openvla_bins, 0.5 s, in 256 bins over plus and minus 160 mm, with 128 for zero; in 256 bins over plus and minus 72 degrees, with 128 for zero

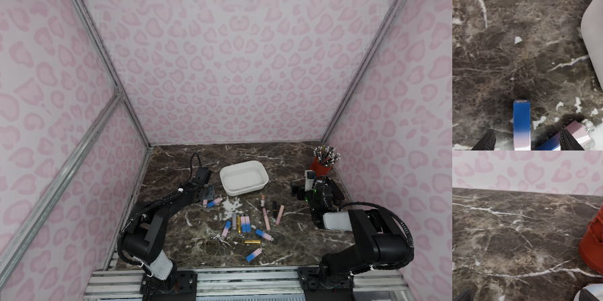R 377 161 920, -5 -44 90, 100 -8 1, 94. L -101 210 920, 9 24 97, 99 2 -10, 56. Camera 893, -1 -66 -75

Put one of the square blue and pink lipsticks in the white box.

128 128 128 128 128 128 255 127 127 128 129 128 128 91
